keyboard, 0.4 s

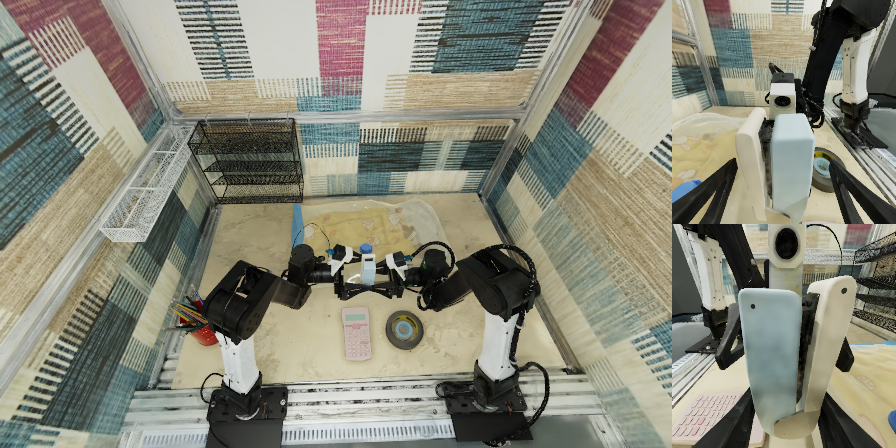R 85 744 412, -100 1 -2, -2 3 100, 55. L 68 707 411, 100 2 1, 1 -3 -100, 93. Camera 874, -2 77 64, 100 2 0

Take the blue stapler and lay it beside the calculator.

R> x7 L> f1 x6
